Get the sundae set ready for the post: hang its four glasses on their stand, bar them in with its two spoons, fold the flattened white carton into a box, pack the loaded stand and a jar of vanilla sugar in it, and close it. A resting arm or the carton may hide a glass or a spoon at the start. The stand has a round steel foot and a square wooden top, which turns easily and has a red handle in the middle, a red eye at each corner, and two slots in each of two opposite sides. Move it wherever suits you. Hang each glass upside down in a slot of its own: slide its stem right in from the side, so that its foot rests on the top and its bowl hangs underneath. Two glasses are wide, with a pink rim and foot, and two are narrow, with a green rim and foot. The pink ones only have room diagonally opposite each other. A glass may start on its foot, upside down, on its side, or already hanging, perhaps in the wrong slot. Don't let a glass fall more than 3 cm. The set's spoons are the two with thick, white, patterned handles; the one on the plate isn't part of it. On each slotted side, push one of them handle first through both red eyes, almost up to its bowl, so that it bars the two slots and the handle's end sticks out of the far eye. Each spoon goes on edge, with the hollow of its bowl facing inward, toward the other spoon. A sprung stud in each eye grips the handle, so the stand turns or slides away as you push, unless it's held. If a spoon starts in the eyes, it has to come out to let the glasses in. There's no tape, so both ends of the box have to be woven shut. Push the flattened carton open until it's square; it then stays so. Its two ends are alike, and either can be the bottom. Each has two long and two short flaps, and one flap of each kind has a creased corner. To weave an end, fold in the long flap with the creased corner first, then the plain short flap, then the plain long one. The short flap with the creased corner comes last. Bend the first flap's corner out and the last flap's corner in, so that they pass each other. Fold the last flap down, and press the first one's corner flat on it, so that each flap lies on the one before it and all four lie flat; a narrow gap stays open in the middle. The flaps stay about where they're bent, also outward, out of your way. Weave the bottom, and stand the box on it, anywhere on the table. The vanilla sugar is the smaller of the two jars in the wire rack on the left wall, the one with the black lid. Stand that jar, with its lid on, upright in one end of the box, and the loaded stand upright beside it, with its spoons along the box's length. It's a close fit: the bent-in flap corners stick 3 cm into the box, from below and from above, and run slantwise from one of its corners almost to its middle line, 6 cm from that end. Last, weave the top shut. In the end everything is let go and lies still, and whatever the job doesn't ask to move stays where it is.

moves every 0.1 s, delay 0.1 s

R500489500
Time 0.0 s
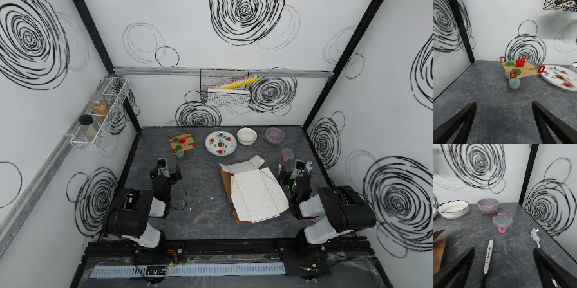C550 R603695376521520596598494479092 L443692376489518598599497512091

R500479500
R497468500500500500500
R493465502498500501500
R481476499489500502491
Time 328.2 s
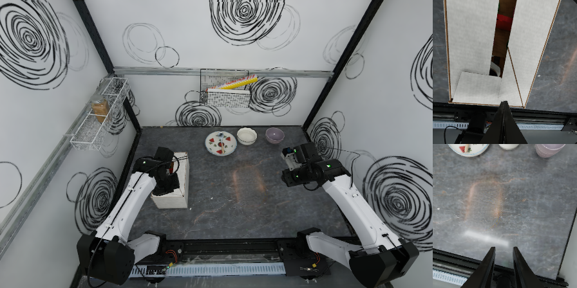C550 R579672346488591539596501529029 L456683336506598519596489525000

L498497500
L499498500
hold
hold
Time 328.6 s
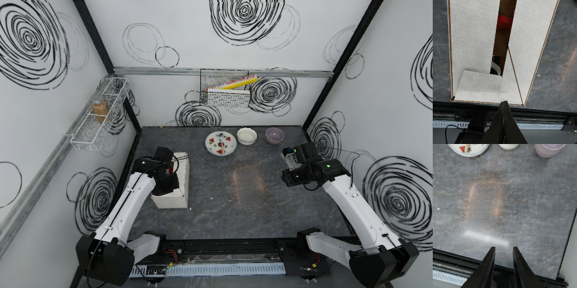C550 R579672346488591539596501529029 L456682336506598519596489525000

hold
hold
hold
L497489503502499500517
L494479505503500500517
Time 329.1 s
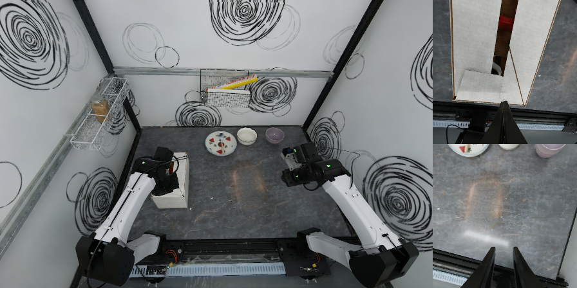C550 R579672346488591539596501529029 L455681336505598519596490525004

L489463509506500500540
L486456510507500500529
L487461507505501500530
L490471504502502500516
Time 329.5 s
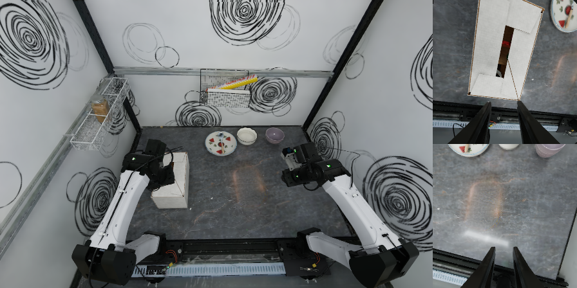C550 R579672346488591539596501529029 L451666341505595531595486527051

L495488500498503500508
L499499498496503500500
L501504498496503499500
L501504499497502499500
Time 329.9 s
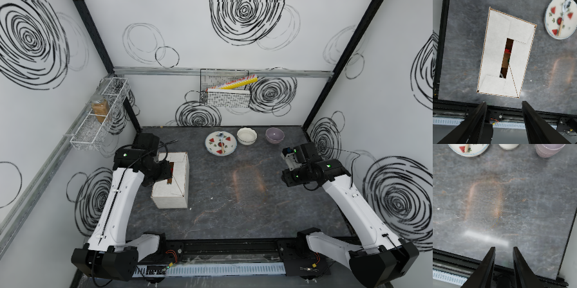C550 R579672346488591539596501529029 L449662340504595531596487526059

L502503501
L502503501
L502502502
L501501501
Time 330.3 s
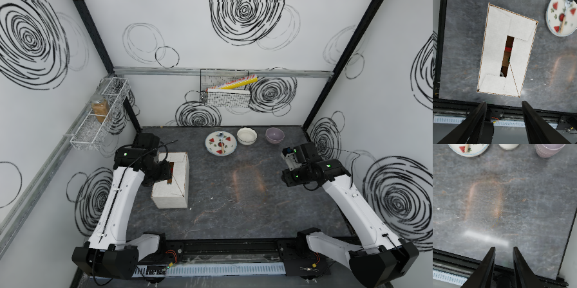C550 R579672346488591539596501529029 L449663340505595530596487525059

hold
hold
hold
hold
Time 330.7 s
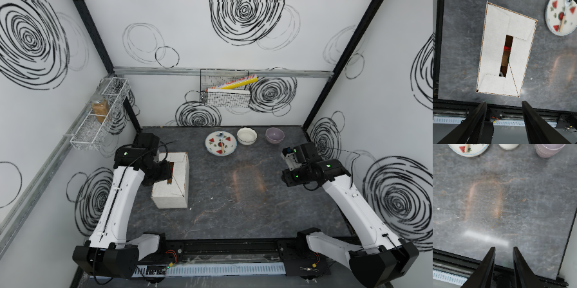C550 R579672346488591539596501529029 L450663340506595529596487525059

hold
hold
hold
hold
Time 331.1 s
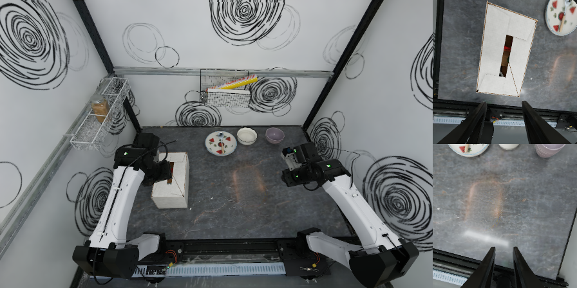C550 R579672346488591539596501529029 L450663340506595529596487525059

hold
hold
hold
hold
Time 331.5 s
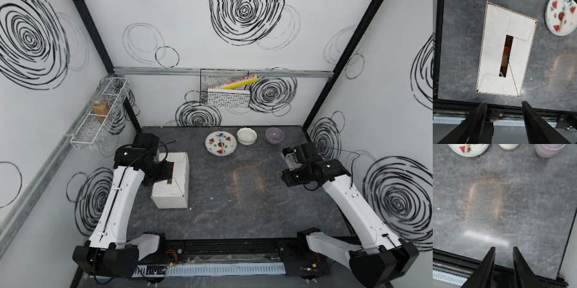C550 R579672346488591539596501529029 L450663340506595529596487525059

hold
hold
hold
hold
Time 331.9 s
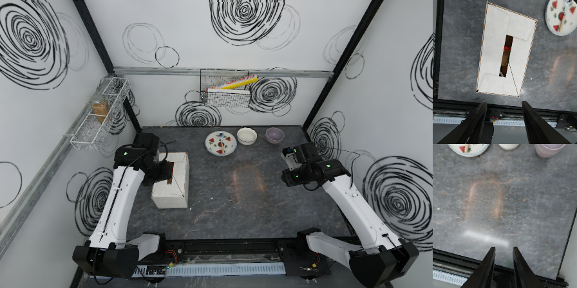C550 R579672346488591539596501529029 L450663340506595529596487525059

done
